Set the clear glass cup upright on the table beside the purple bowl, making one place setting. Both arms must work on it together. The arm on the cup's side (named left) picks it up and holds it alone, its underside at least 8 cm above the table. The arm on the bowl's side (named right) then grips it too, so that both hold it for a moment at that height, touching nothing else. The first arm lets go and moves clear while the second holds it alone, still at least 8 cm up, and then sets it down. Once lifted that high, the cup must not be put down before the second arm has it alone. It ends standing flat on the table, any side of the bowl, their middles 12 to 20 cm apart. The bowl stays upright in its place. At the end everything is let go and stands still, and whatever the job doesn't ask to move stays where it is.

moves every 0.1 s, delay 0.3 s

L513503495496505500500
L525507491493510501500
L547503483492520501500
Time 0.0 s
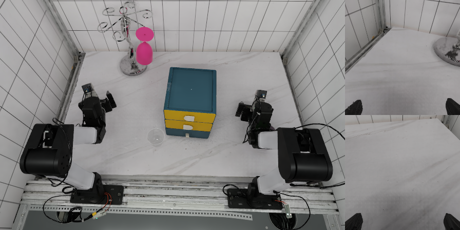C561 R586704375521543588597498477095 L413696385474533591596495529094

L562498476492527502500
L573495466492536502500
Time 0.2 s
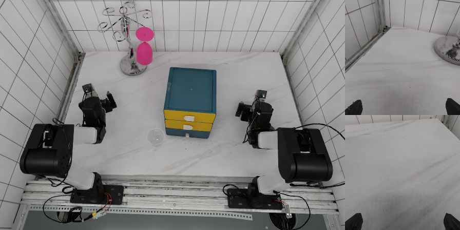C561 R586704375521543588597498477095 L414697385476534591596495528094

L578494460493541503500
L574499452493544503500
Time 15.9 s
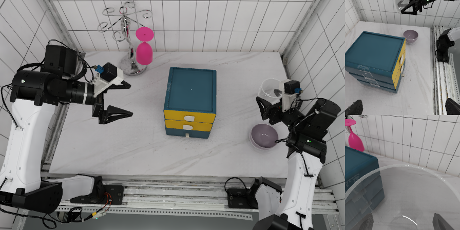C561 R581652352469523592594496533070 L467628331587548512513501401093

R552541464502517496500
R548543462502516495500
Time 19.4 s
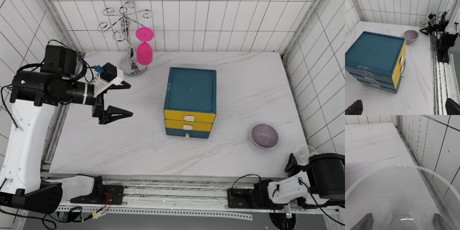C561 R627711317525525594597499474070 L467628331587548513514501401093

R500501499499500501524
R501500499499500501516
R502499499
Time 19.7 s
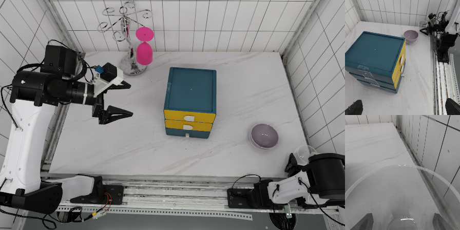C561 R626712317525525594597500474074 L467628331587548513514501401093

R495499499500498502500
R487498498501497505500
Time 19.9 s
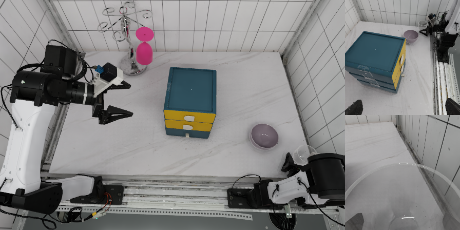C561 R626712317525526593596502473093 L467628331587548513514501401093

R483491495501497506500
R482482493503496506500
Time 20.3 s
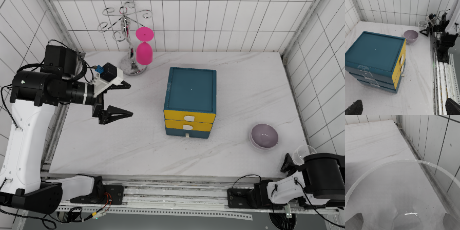C561 R625712316524528593596505473093 L467628331587548513514501401093

R483471491502499508500
R483470490500500511500
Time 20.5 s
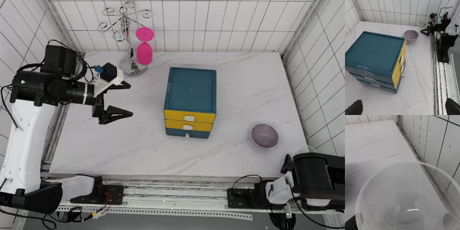C561 R624709314525528593596504473093 L467628331587548513514501401093

R487462489498504510500
R489456488495507509500
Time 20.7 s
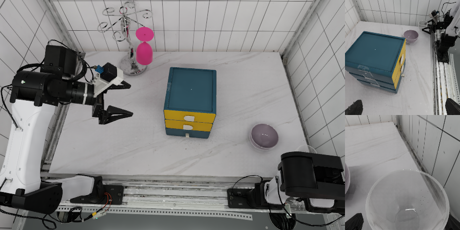C561 R624705312525529592596503473093 L467628331587548513514501401093

R496457490495507502500
R504461491497505496500
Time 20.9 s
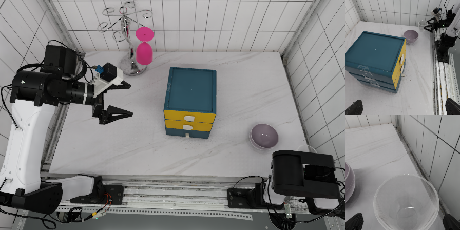C561 R624700309526530592596504471093 L467628331587548513514501401093

R503479496
R501491498
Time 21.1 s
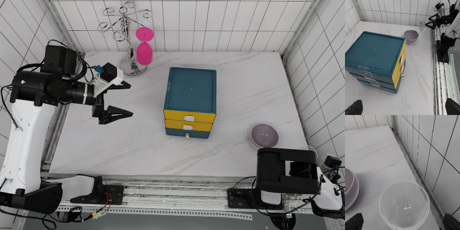C561 R624692307531533589594502467093 L467628331587548513514501401093

R498497501
R499498500
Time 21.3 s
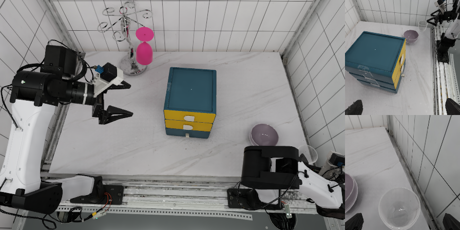C561 R624686305535534588593497464093 L467628331587548513514501401093

R500497500
R501497500
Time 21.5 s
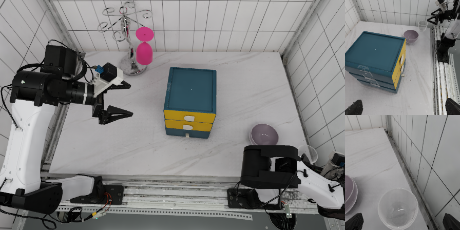C561 R624685305535534587593498464093 L467628331587548513514501401093

R501497500
R501498500
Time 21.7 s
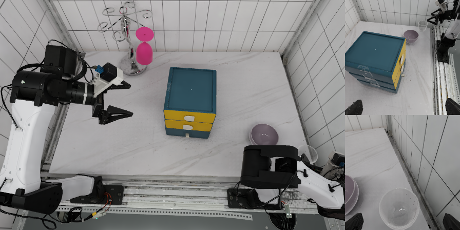C561 R624685305535534587593499464093 L467628331587548513514501401093

hold
hold
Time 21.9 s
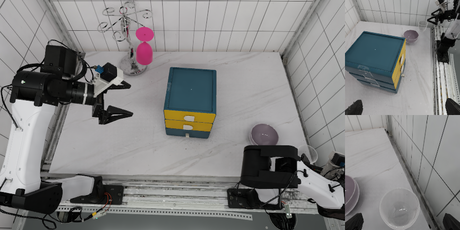C561 R624685305534534587593499464093 L467628331587548513514501401093

hold
hold
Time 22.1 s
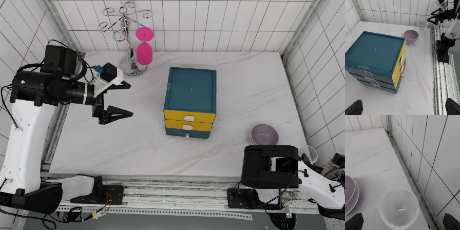C561 R624684305534534587593499464093 L467628331587548513514501401093

hold
hold
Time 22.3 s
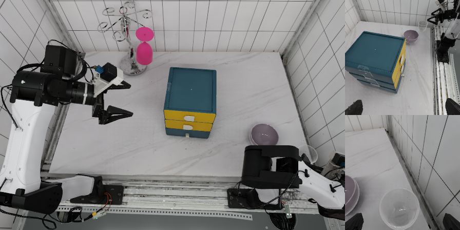C561 R624684305534534588593499464093 L467628331587548513514501401093

hold
hold
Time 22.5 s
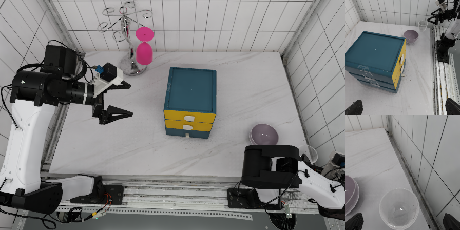C561 R624684305534534588593499464093 L467628331587548513514501401093

hold
hold
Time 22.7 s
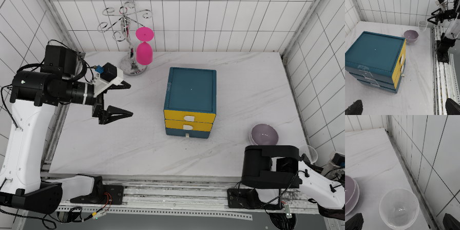C561 R624684305534534588593499464093 L467628331587548513514501401093

hold
hold
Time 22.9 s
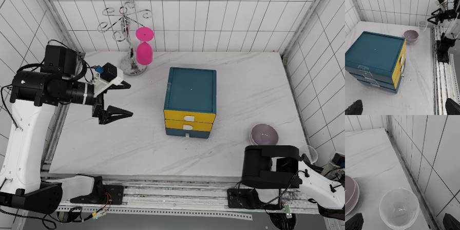C561 R624684305534534588593499464093 L467628331587548513514501401093

hold
hold
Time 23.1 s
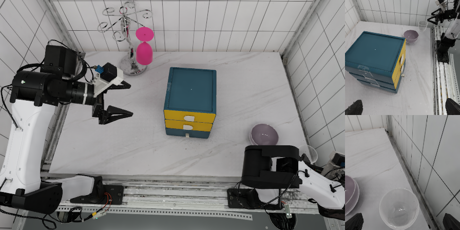C561 R624684305534534588593499464093 L467628331587548513514501401093

done
